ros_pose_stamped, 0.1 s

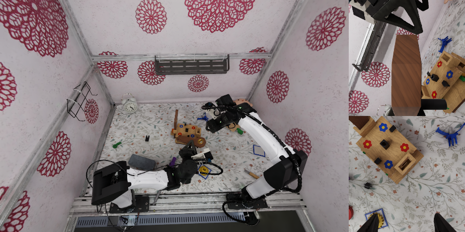R 331 -147 240, 35 25 -90, 53 -85 -3, 60. L 231 -26 233, 96 -27 -7, -18 -39 -90, 14. Camera -133 65 891, 64 -1 -77, -3 -100 -1
right_pose: {position: {x: 0.3313, y: -0.1473, z: 0.2404}, orientation: {x: -0.938, y: -0.264, z: -0.210, w: 0.076}}
right_gripper: {position: 0.0602}
left_pose: {position: {x: 0.2307, y: -0.0260, z: 0.2333}, orientation: {x: -0.558, y: 0.474, z: -0.618, w: 0.286}}
left_gripper: {position: 0.0145}

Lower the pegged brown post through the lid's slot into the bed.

right_pose: {position: {x: 0.3375, y: -0.1798, z: 0.2373}, orientation: {x: -0.937, y: -0.240, z: -0.242, w: 0.079}}
right_gripper: {position: 0.0608}
left_pose: {position: {x: 0.2465, y: -0.0459, z: 0.2332}, orientation: {x: -0.596, y: 0.453, z: -0.615, w: 0.246}}
left_gripper: {position: 0.0000}
